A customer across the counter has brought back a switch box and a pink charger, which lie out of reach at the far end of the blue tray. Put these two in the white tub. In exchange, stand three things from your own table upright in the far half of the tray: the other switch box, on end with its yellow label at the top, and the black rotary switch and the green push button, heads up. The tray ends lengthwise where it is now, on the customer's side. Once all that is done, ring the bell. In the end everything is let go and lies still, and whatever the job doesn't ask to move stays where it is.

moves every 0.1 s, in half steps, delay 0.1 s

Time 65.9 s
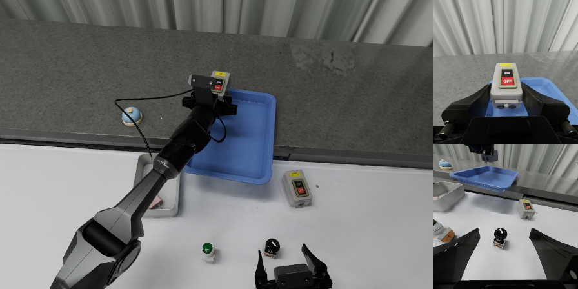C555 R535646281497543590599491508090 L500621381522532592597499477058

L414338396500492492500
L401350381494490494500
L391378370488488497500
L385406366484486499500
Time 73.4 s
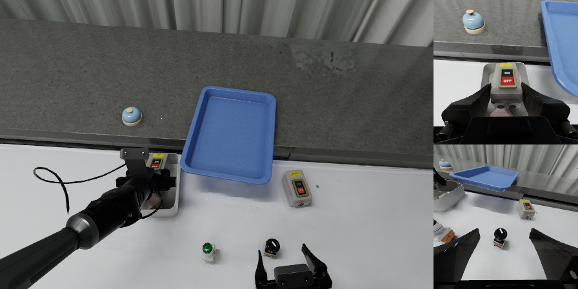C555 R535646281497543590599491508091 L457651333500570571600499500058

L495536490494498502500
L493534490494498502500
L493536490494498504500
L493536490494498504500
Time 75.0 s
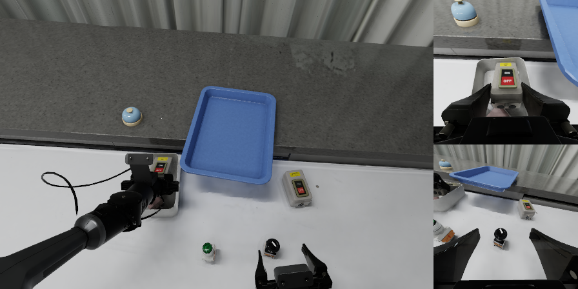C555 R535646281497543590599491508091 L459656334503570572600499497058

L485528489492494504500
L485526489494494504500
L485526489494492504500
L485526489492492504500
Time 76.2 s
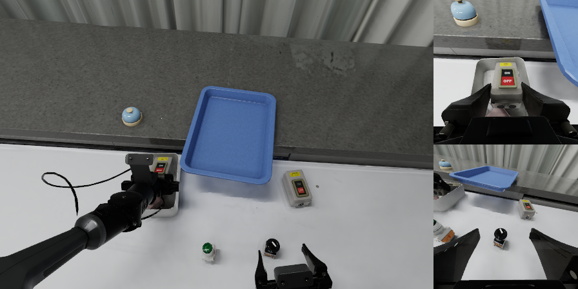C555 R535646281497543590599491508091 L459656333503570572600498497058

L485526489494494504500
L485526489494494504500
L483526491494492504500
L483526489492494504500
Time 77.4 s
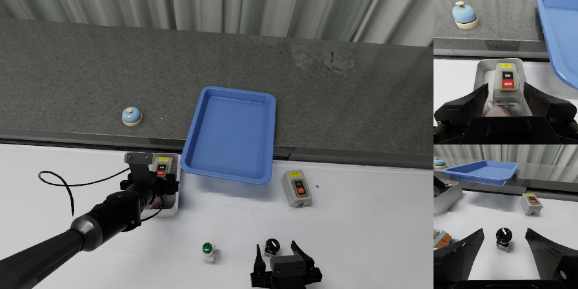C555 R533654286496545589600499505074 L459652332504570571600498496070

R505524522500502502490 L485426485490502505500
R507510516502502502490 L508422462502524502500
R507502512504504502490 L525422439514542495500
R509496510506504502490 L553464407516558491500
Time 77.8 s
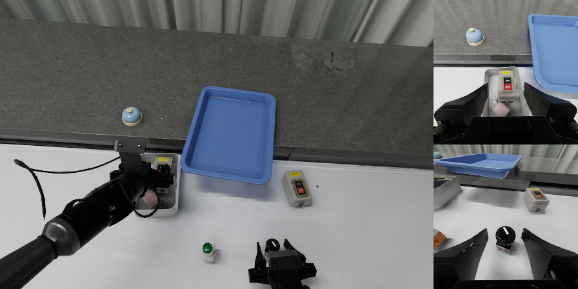C555 R533658288494548588600500507059 L459637329507569572600500490070

R511494509506506502490 L574506386511566489500
R511492509506506502490 L580534382513556487500
R510494507504506500490 L578538390515548481500
R510494507504506500490 L556526431515524483500
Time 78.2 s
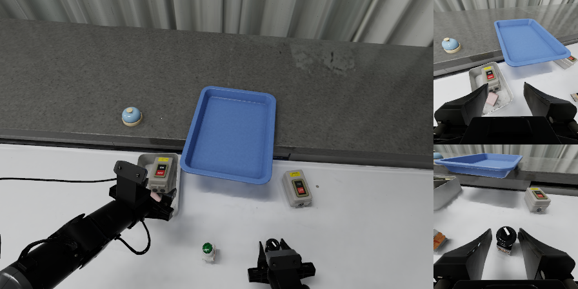C555 R533659288494547588600500507046 L467634314531564571592498461070

R510494507504506500490 L545518451511512485500
R512494507504506500490 L530512468506498494500
R510494507504506500490 L530516462502492496500
R512494507504506500490 L515516475500490500500
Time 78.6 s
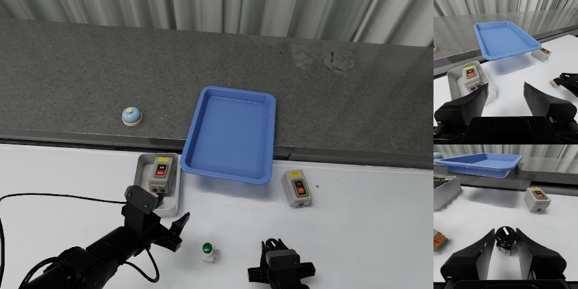C555 R533659288494547588600500507033 L477636301547557567584495446070

R510494507504506500495 L529528438510480501500
R510496507504506500495 L541542400518472501500
R510496507504504500495 L542556388522470503500
R512494507504506500505 L531562400520470503500
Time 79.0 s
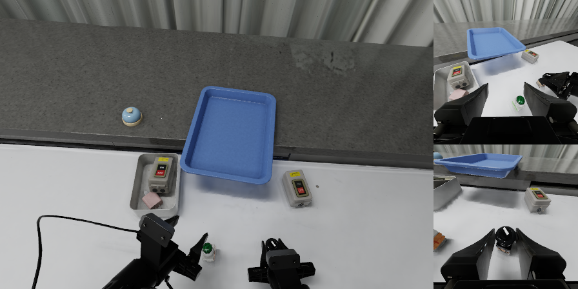C555 R533659288494547588600500507033 L487636287548550573585495448070

R510478501506506500500 L513570445516478505500
R508462498506506502500 L497574482512484507500
R504434500504502502500 L484558505508490508500
R500416504500498504500 L482538509509494510500
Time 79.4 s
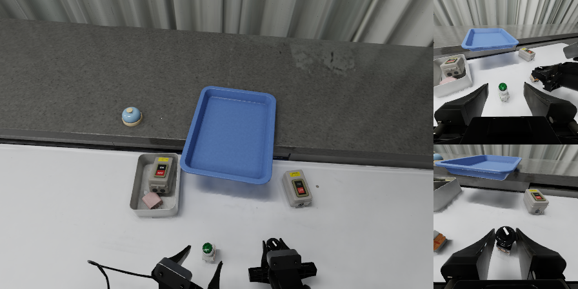C555 R533656288494547588600500507033 L493644277542544579589496455070

R497390512502484506500 L480524507509494510500
R497372516504474506500 L478522509509494512500
R492362536510464505500 L478522509507494512500
R483360555512460507500 L476522509507494512500
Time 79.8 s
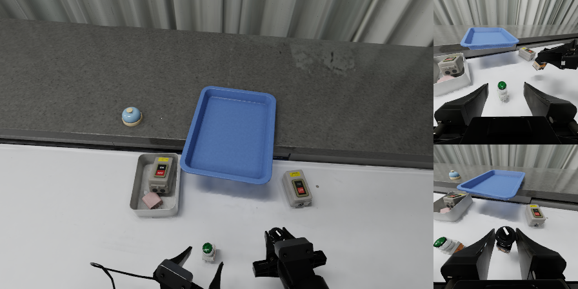C555 R532641290486545588599503514033 L493645277542543579589495455070

R481386563512468507500 L476522509507494512500
R481412561512476505500 L476522509507494512500
R486434567496490504500 L476522509507494512500
R490440577482500503500 L476522509507494512500
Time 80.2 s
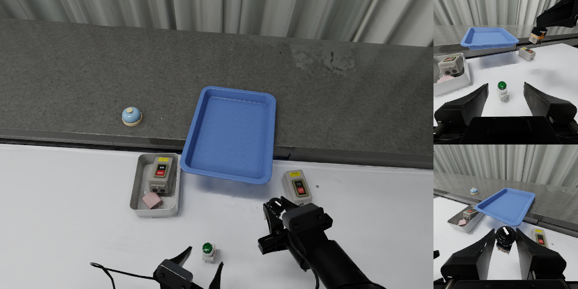C555 R528621300468539586594502534033 L493645277542543580589496455070

R492450569480506505500 L482518509507496510500
R495458558488516507500 L488510505504496508500
R501462552498524506500 L494504502
R496442582502534506500 L496502502
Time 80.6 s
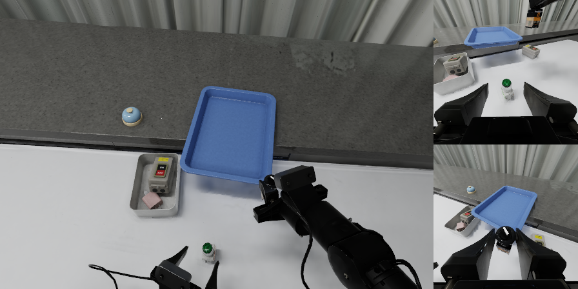C555 R527617309469549582594504533033 L491648278539543581590500457070

R487424623508542508500 L496502502
R480418649512546507500 L496502502
R476428656513530509500 L496502502
R476438654512512507500 L496502502
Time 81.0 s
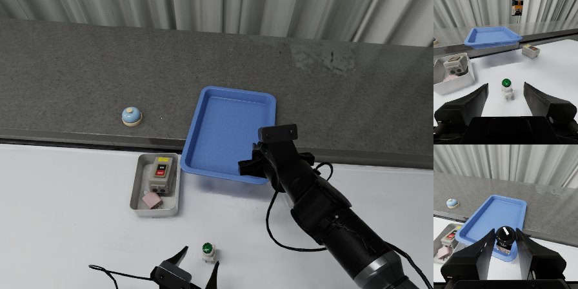C555 R524610331489548587599502512033 L491648278539543581590501456070

R478442651512494505500 L496502504
R480442649514486505500 L496502502
R478440645518480507500
R474434642525476509500
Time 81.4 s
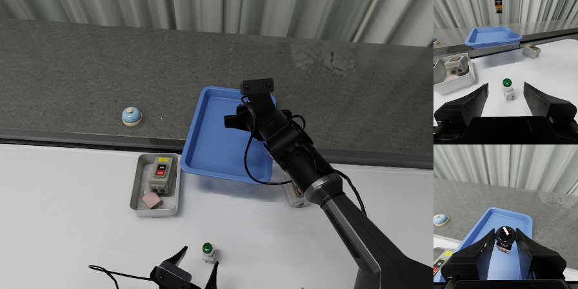C555 R519609359487546588599501514033 L491648278538543582590502457070

R476442617527478511500
R479446593527480511500
R487450553523488513500
R493446522521492513500
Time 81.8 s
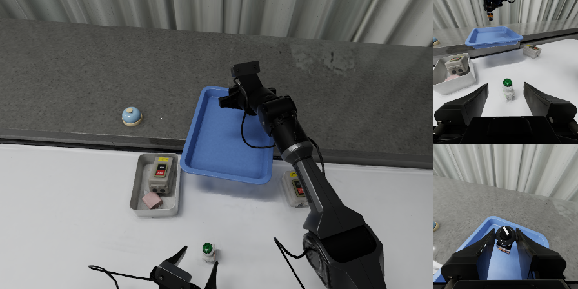C555 R515618381478543587597499525033 L491648278538543582590502457070

R498420500521496515500
R500392494523498515500
R501380490525500517500
R503378490523500517500
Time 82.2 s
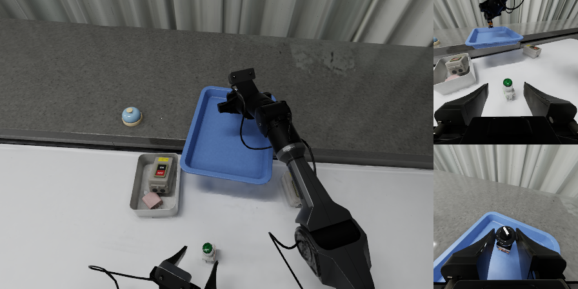C555 R514625384476545586596499528033 L491648278538543582590502457070

R503378490523500517500
R503374488523500517500
R503376488523500515500
R503378488523500515500
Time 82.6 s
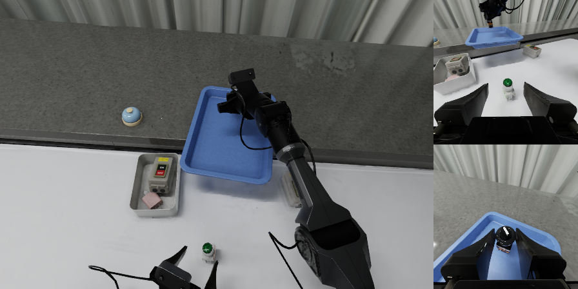C555 R513625384475545586596499528033 L491648278538543582590502457070

R503376488523500515500
R503376488523500515500
R503376488523500515500
R503376488523500515500
R503376488523502515500
R503384490523502515500
R504402492519502513500
R504424492515500509500
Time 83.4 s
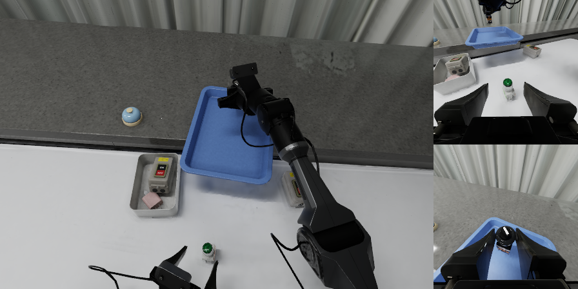C555 R513619384474540588596501528033 L491648278538543582590502457070

R504436492512500507500
R504438492510500507500
R504438492510500507500
R504438492510500507500
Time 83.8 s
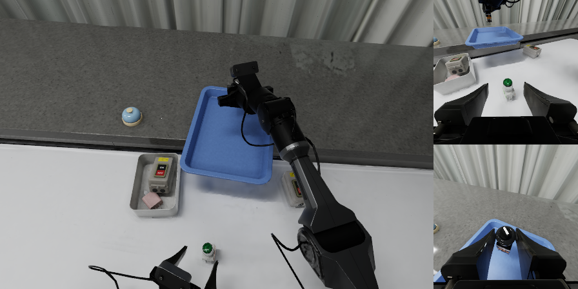C555 R513618384474539588596501528033 L491648278538543582590502457070

R504440492510500505500
R504440492510500505500
R504442492510500505500
R504444492510500505500
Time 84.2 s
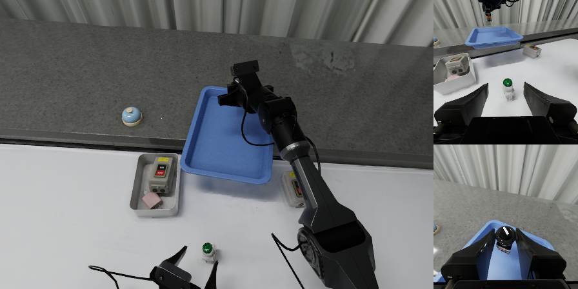C555 R513617384474539588596501528033 L491648278538543582590502457070

R504444492510500505500
R504444492510500505500
R504450492508502506500
R504456492506502506500
R504460492506502506500
R503464490504502506500
R503468490504502504500
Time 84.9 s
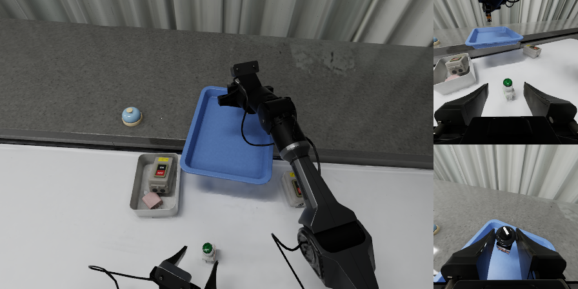C555 R513618384474540588596502527033 L491648278538543582590502457070

R504460492506502504500
R504456492508502504500
R502456492506502504500
R502458492506502504500
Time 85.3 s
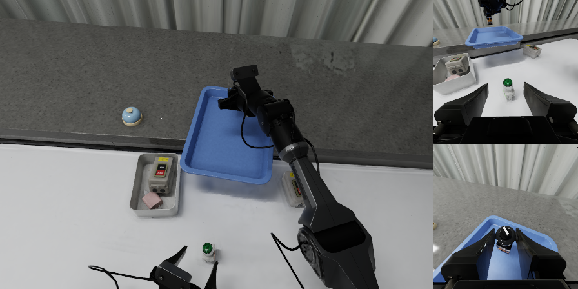C555 R514621383475542587596502527033 L491648278538543582590502457070

R500460492504502504500
R500466492
R498468492502500504500
R498474492
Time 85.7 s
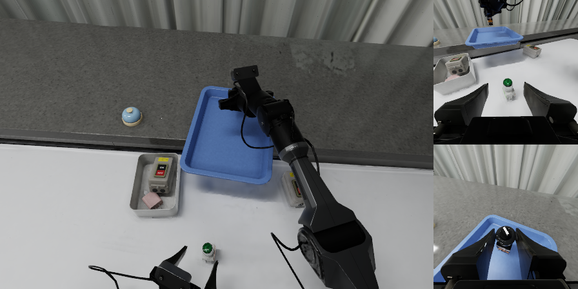C555 R514622383476543587597502526033 L491648278538543582590502457070

R498476492
R498476492504500502500
R498470494506500504500
R498466496508500504500
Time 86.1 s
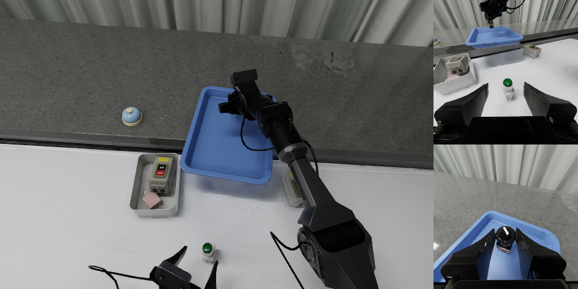C555 R514626383476546586597502526033 L491648278538543582590502457070

R496466496508500504500
R496468496508500504500
R496470496508500504500
R496472496508500504500
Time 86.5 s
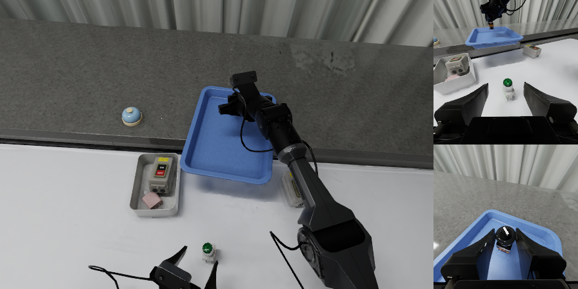C555 R514627383476546585597502526033 L491648278538543582590502457070

R496472496508500506500
R496470496508500506500
R496468496508500506500
R496466496508500506500
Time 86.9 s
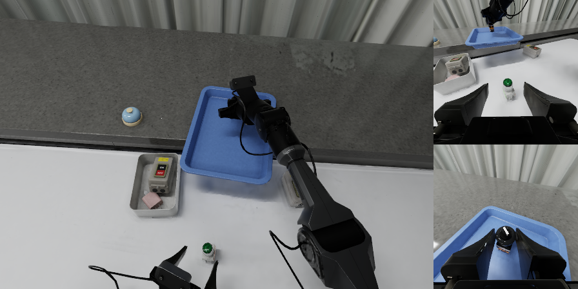C555 R514631383476547585597502526033 L491648278538543582590502457070

R496466496508502506500
R496464496508502506500
R496466498508500504500
R494468498510500503500
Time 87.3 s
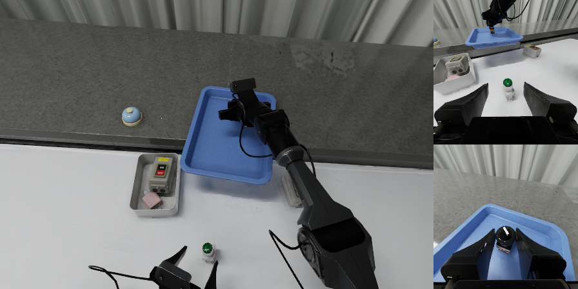C555 R515633383477547585597502525033 L491648278538543582590502457070

R494468496510500503500
R494472496508500504500
R494472496508498504500
R494470496506498504500
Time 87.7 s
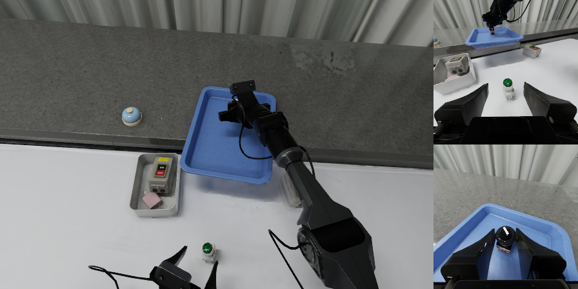C555 R515634383477547586597502525033 L491648278538543582590502457070

R500500500500500500500
hold
hold
R500496498
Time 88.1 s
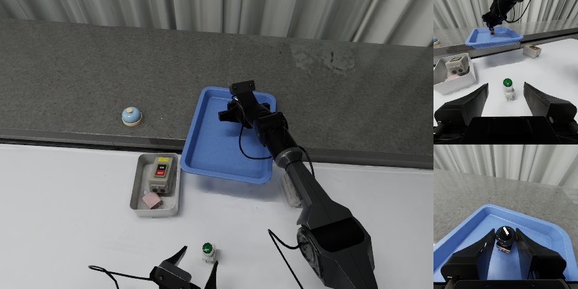C555 R514634384477546586597502525033 L491648278538543582590502457070

R500496498
R498464502510500503540 L504502508502502496495
R498430506520500507540 L507506514504502494495
R500420498520500507540 L513514527508504492494
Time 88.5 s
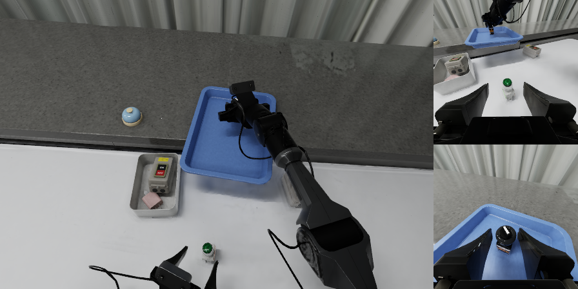C555 R514634384477545586597502525055 L491648278538543582590501457067

R503414488516500505536 L516520537509502489494
R508404470510500503523 L516520539510502491494
R512394459508500504509 L516516537508502492494
R526388434500502500500 L516508533506500492494
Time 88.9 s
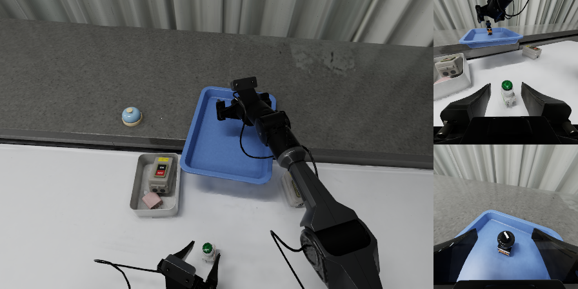C555 R515628383476541588597502525099 L493653283541539582589501455059

R539390416490502497500 L516500531504500492494
R573428398465506488500 L511494521504498492494
R600468390445510481500 L507490516504498494494
R624504377431514480500 L503486510502498494494
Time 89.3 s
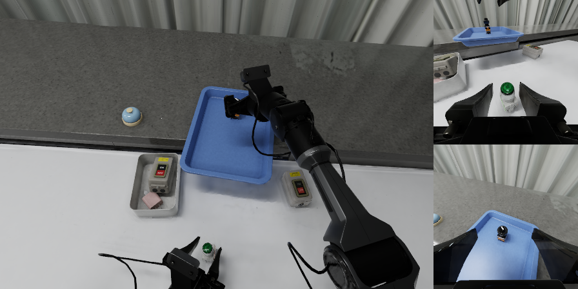C555 R522615371480551584597500524100 L495656286542538582589501454051

R631520369429514480500 L503484510502498494494
R627544367435514485500 L503484510502496494494
R617568371439514487500 L503486510502496494494
R600610384439512491500 L503486510502496494494
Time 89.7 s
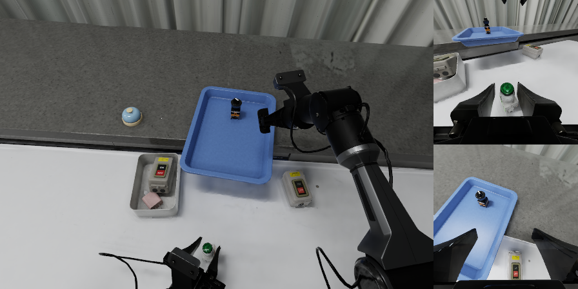C555 R543619352494579561599496515100 L495656286543538582589501454042

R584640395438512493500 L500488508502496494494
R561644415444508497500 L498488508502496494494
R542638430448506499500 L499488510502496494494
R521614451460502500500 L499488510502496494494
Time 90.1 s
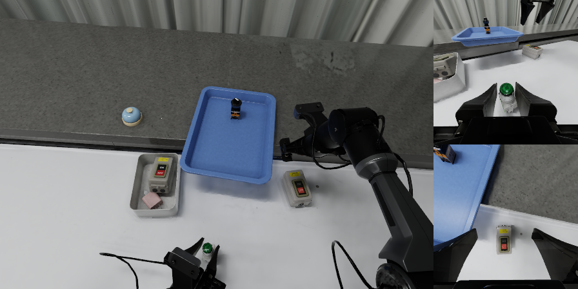C555 R557637338501592538600496509100 L496656286542538582589500454034

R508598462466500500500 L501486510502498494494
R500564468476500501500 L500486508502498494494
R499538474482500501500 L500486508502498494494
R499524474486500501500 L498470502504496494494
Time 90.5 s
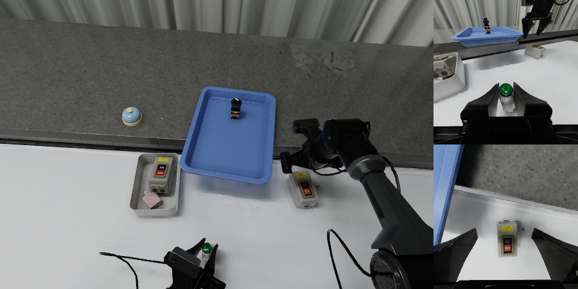C555 R559648336501596528600496508100 L496656287543538582589500454027

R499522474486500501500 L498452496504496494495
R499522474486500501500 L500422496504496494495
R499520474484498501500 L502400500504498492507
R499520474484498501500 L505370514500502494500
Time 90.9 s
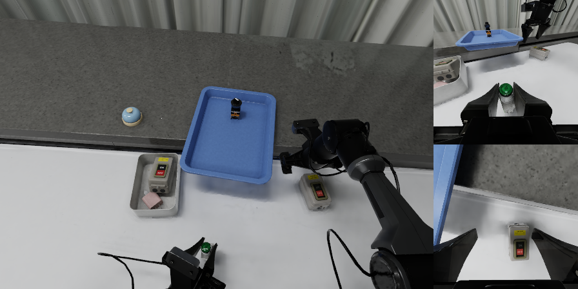C555 R559649336501596528600496508100 L495651286542537583589500455027

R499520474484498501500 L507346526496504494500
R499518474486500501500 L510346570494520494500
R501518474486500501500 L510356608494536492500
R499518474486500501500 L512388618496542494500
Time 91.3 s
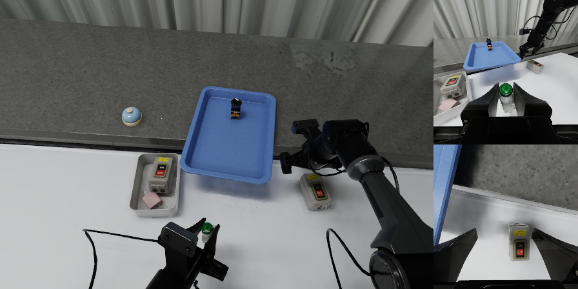C555 R559649336501596528600496508100 L497630294546538580587496451027

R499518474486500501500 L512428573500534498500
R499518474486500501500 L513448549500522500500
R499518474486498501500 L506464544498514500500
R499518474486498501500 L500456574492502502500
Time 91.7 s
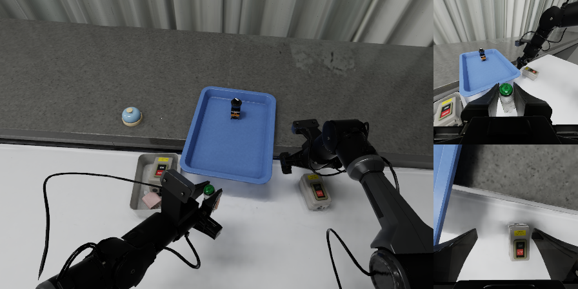C555 R559649336501596528600496508100 L499621307560540570577495437027

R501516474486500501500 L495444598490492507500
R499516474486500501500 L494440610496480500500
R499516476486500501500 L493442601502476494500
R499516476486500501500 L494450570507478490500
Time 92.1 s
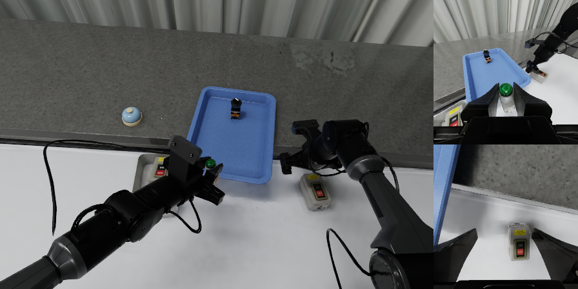C555 R559649335501596527600496508100 L499618320556547569579497438027

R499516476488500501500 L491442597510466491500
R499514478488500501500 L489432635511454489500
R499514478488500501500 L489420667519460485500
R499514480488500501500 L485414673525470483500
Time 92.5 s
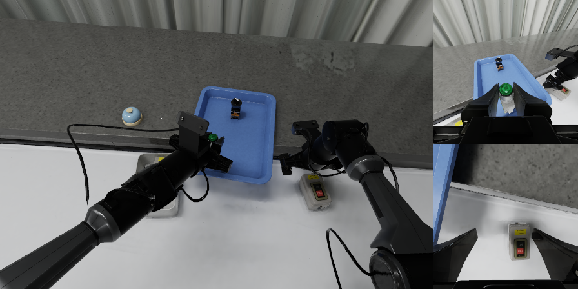C555 R559650335501596527600496508100 L501616341542544579588499453027

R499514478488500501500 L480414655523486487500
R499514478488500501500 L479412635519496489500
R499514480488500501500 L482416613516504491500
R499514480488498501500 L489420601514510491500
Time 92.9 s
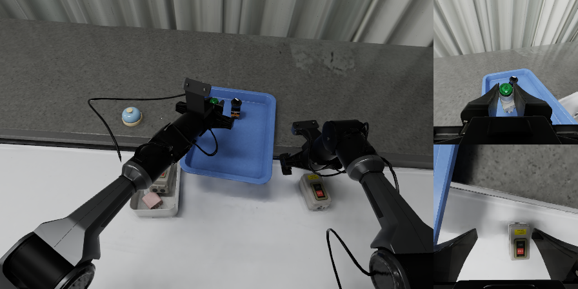C555 R559650335501596527600496508100 L501615366537536585592500460027

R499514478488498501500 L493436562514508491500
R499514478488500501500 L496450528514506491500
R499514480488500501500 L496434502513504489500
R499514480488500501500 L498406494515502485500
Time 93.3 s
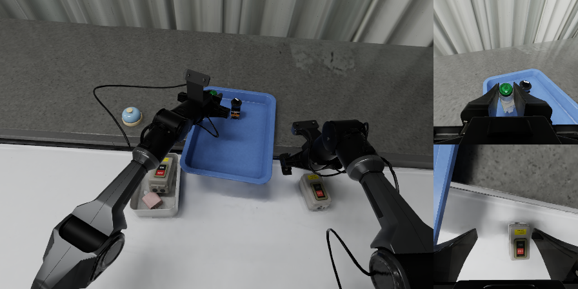C555 R559650335501596527600496508100 L501624380540539583590501456027

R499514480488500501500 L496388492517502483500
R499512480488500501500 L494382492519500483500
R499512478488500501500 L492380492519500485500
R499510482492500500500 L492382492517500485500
